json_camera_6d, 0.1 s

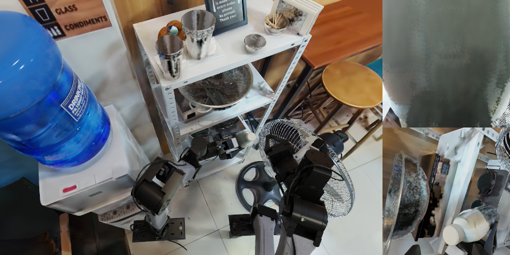R 246 48 653, -8 -58 81, 46 70 54, 48. L 188 54 861, 94 -29 15, 31 94 -12, 61. Camera 458, -2 -50 -87
{"right": {"position": [0.246, 0.048, 0.653], "rotation": [0.883, -0.419, -0.213, 0.463, 0.702, 0.540], "gripper": 0.048}, "left": {"position": [0.188, 0.054, 0.861], "rotation": [0.109, -0.166, -0.980, 0.311, 0.942, -0.125], "gripper": 0.061}}

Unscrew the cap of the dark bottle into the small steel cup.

{"right": {"position": [0.250, 0.061, 0.669], "rotation": [0.959, -0.270, -0.080, 0.278, 0.859, 0.430], "gripper": 0.048}, "left": {"position": [0.184, 0.070, 0.887], "rotation": [0.161, -0.144, -0.976, 0.316, 0.945, -0.087], "gripper": 0.021}}
